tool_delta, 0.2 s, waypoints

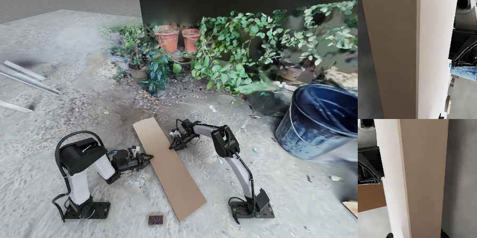R -32 798 459, -81 35 -48, 31 94 16, 36. L -158 796 386, 82 36 45, 30 -93 19, 36. Camera 823, 1 74 67, 100 -2 0

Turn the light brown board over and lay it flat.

R502500495501501500499 L498500500500499500499
